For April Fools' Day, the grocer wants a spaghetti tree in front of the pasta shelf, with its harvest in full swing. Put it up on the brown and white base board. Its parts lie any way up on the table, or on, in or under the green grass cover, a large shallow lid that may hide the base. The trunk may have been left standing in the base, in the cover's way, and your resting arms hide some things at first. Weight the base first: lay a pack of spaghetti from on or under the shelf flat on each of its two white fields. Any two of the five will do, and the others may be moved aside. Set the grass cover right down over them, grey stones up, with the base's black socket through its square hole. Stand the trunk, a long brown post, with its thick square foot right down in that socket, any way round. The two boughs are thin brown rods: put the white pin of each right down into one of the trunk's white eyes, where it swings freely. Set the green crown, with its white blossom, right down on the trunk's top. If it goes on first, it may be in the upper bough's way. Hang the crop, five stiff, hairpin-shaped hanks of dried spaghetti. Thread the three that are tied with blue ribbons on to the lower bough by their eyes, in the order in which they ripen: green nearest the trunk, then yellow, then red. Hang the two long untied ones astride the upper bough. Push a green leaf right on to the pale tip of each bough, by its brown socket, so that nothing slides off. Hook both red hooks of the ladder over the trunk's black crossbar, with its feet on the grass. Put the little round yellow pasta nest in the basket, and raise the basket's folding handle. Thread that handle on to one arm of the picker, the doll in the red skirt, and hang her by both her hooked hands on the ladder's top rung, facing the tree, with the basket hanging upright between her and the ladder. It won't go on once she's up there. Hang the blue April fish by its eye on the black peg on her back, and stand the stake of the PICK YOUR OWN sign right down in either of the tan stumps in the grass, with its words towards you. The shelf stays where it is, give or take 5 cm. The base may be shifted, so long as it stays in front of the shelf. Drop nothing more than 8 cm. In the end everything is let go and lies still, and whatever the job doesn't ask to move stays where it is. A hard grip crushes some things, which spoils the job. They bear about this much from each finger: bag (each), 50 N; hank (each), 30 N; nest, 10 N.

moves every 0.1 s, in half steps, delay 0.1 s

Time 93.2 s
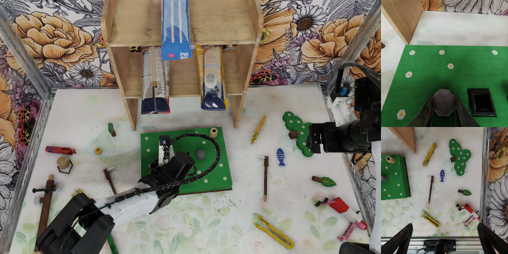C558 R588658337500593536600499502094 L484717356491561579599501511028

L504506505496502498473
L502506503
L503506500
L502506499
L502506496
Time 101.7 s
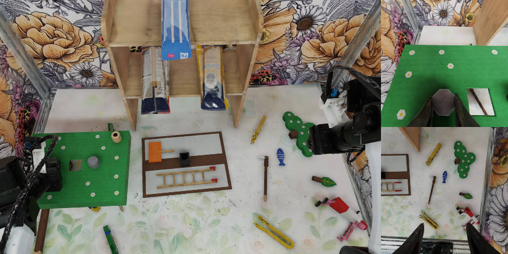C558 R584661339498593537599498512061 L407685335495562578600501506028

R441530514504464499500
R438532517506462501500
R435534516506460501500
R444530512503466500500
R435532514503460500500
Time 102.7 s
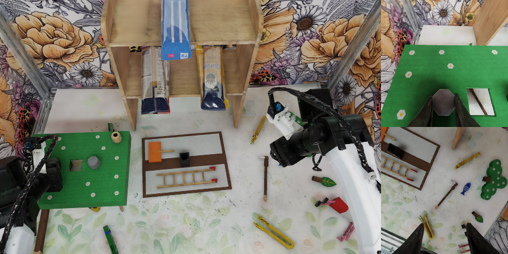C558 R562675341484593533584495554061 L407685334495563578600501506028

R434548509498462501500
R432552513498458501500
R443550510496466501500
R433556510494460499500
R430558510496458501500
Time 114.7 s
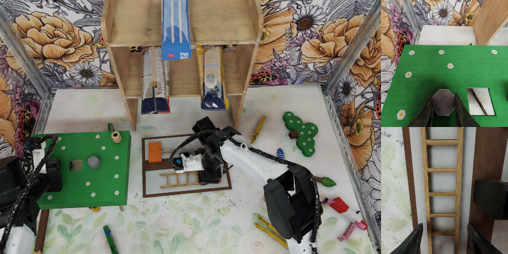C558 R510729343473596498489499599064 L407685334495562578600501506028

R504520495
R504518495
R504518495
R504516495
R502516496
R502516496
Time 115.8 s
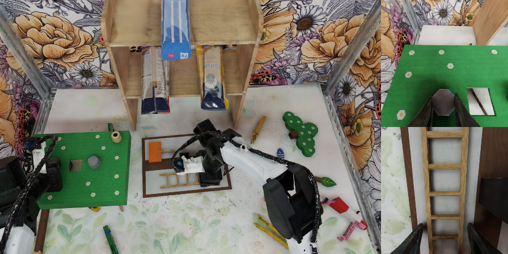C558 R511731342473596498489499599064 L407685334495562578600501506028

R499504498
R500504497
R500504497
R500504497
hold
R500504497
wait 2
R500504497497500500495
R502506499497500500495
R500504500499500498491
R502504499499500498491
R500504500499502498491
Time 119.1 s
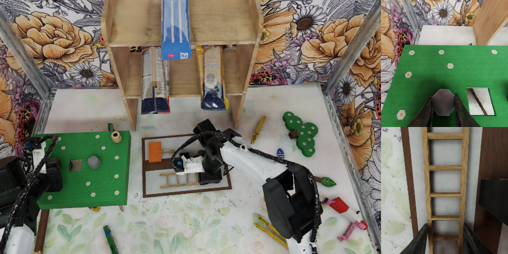C558 R511731342473596497489500599049 L407685334495562578600501506028

R500440490512500506500
R512444466512498506500
R527444442512498506500
R531444442512498506500
R530448443512498506500
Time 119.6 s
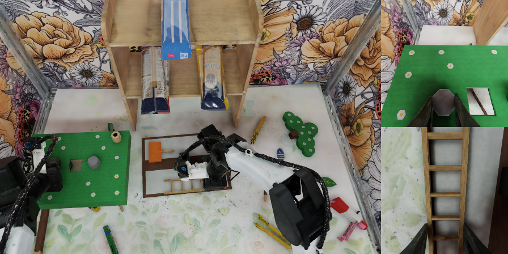C558 R516730335475597495491503600049 L407685334495562578600501506028

R526452445515496506500
R525460444512496506500
R524460442516494508500
R522462449517496510500
R515464464517496510500
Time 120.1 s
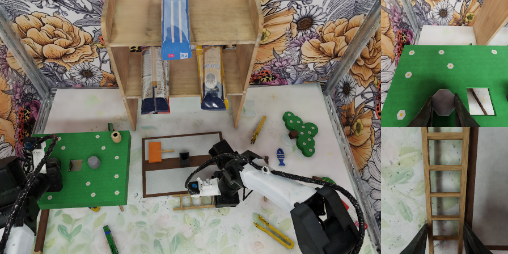C558 R523728321475597494491503600049 L407685334495562578600501506028

R506478478516496508500
R499492488513494508500
R500500487512494506500
R498498491509494506500
R494494499512494506500
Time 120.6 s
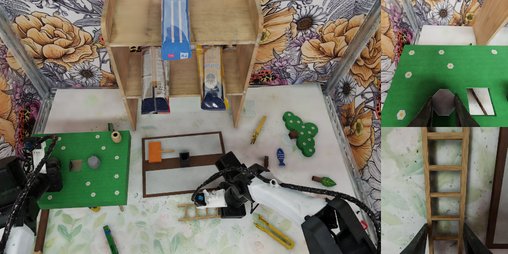C558 R527731314474596495491503600049 L407685334495562578600501506028

R491490504512494506500
R491490504510494507500
R494492499508494504500
R498496494507496502500
R501500492504496502500
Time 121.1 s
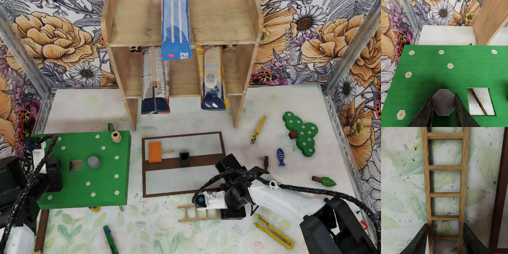C558 R527732314473596496490501600049 L407685334495562578600501506028

R500502490504496502500
R500502490
R501502492
R501500492
R500502490
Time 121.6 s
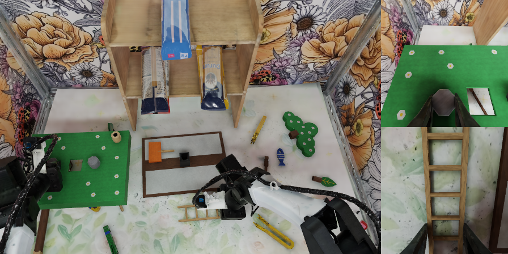C558 R527732314473596497490501600049 L407685334495562578600501506028

R500502490
R501502492
R501500492
R500500490
R501500492
R501502492
R501500492
R501502492
R501500492
R500500490503496500520
R500502490503496500520
R500498493503496500512
R502498496
R502498496
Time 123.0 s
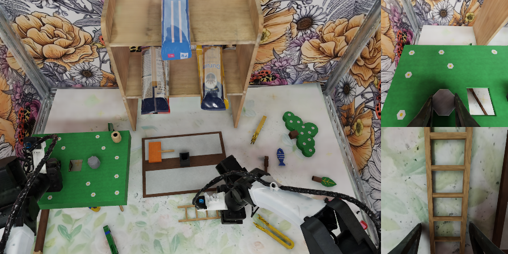C558 R527732314473596497490501600068 L407685334495562578600501506028

R502498496
R502498496
R502498496
R502498496
R502498496
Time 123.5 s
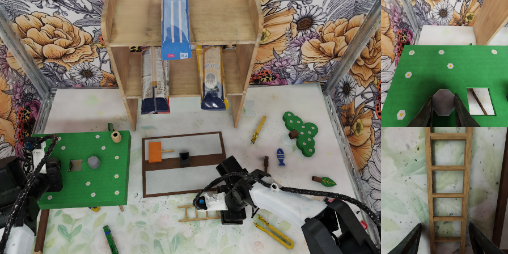C558 R527732314472596497490500599068 L407685334495562578600501506028

hold
hold
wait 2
R514478495495502496500 L490500497500506500490
R528460487490506493500 L482498496500510500490
R519440506495516496500 L468494497500508500490
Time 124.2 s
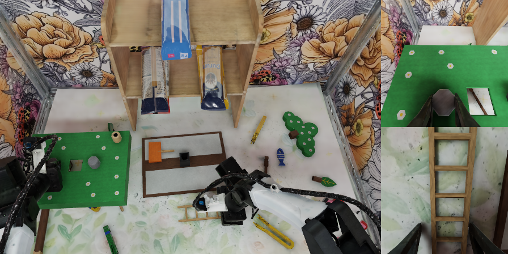C558 R527732312474596496489501599068 L406685334496562578600501505028

R503422530505526504500 L459490498497506500490
R474422559516540511500 L460488503499502498490
R456430568519548516500 L461488502500500500490
R443442568516554515500 L480496500
R436448568518558517500 L492500499
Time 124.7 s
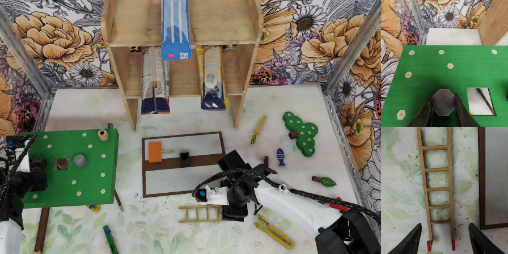C558 R527723316474596502503499600068 L397683334494561579600502506028

R428450571517560520500
R428454574517562520500
R428456577517564520500
R426458578518564521500
R426458578518564521500
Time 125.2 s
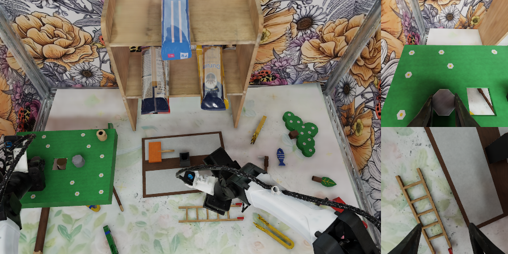C558 R516718323471594517533493594068 L397683334495561579600502505028

R426458578518564524500
R426460581519564526500
R424464579519564526500
R424468579521564524500
R424470579521564524500
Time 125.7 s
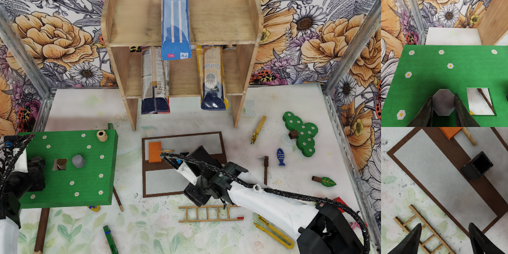C558 R505715331474591532561490578068 L397683334496562578600501505028

R428474577521564524500
R429476576522564526500
R432484573521564524500
R436488571520564523500
R437492570520564520500
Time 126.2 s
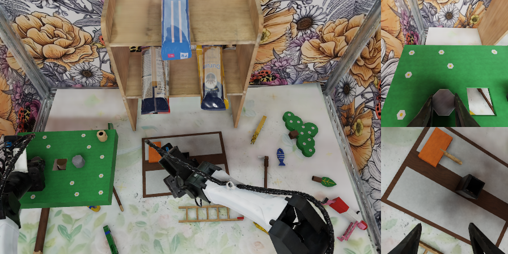C558 R494717339482587545583489555068 L397683334496562578600501505028

R442494566519564518500
R444494562519560518500
R446496558518556517500
R463490548515544514500
R468488544515538514500
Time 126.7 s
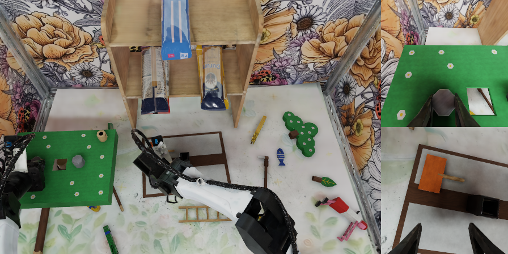C558 R482720347492583555596491527068 L397683334496562578600501505028

R474486539514532512500
R468484541515530514500
R469486538514524512500
R474486532511518512500
R477484530511514512500
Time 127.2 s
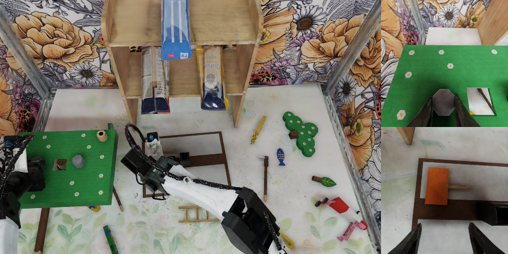C558 R476721351497581559599494514068 L397683334496562578600501505028

R479482528511512512500
R477482530511510512500
R474482529511510512500
R476484528511510512500
R482484526510510510500
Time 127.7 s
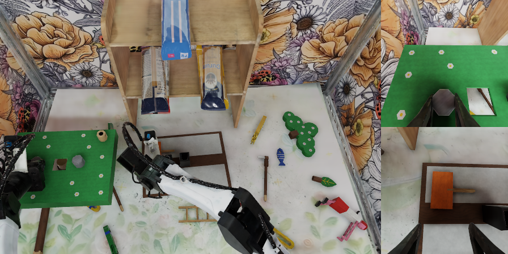C558 R474721352496580560599496512068 L397683334496562578600501505028

R488484524510510510500
R492482523512508509500
R492482523512508509500
R491482522512508509500
R490482523510508510500
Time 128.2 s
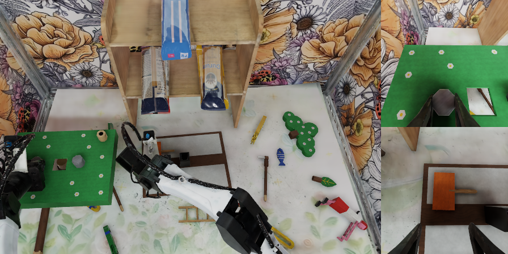C558 R473721353496580560599496511068 L397683334496562578600501505028

R490484520509508508500
R490486517508506507500
R492490513505504506500
R498498507
hold
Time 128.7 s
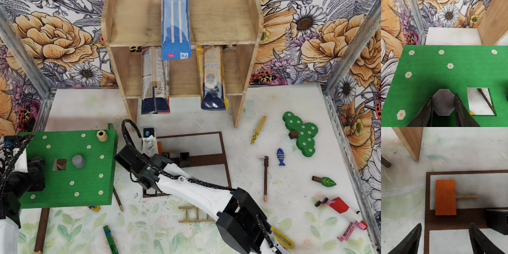C558 R472719355495577564600499508068 L397683334496562578600501505028

hold
hold
hold
hold
hold
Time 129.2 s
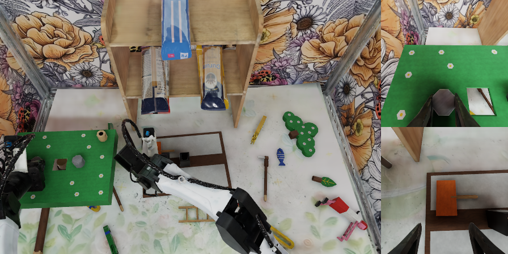C558 R471719355495577564600500508068 L397683334496562578600501505028

hold
R498514514500496500500
R494526529500492503500
R493526528500492503500
R500530530498494501500
R500528527
R498524521497494500500
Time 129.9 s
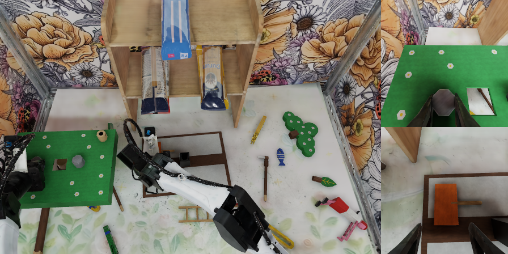C558 R472724359495576564600500508068 L397683334496562578600501505028

R494520519496494501500
R494516519497494502500
R495512516
R498510511
R498510511498496501500
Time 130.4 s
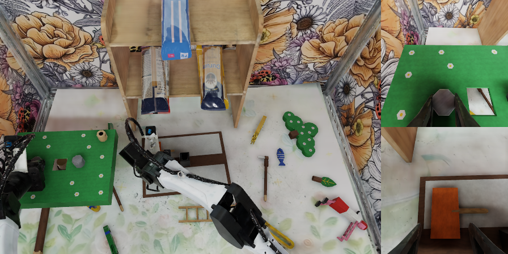C558 R472728362495577564600499509068 L397683334496562578600501505028

R500510513498498501500
R501512514
R501510514
R500506510
R498500507
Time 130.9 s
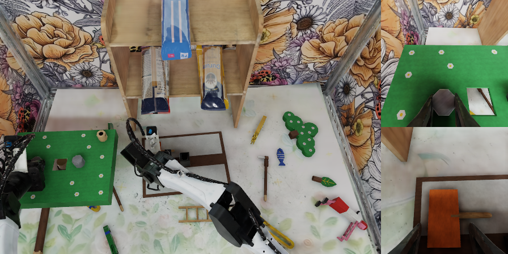C558 R472730363495577564600499508068 L397683334496562578600501505028

R498498504498498501495
R498498504498498501495
R498498504497498500491
R501500502497498500491
R504504499496498498491
